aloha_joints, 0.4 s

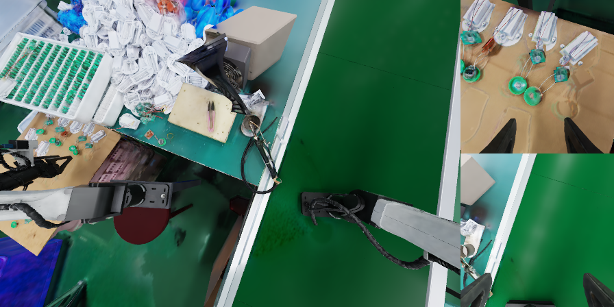R joints -12 78 98 -84 -7 -10, 276 -350 306, 44 3 -90, 0 -100 -3, 94. L joints 89 140 85 -34 38 90, 111 726 -77, 62 1 -78, -2 -100 -2, 50. Camera 74 4 442, 17 3 -99, 5 -100 -2
[1.558, 2.451, 1.491, -0.590, 0.671, 1.575, 0.53, -0.217, 1.358, 1.703, -1.472, -0.118, -0.178, 1.00]

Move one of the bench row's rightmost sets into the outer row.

[1.459, 2.561, 1.662, -0.907, 0.749, 1.891, 0.54, -0.217, 1.358, 1.703, -1.472, -0.118, -0.178, 1.00]
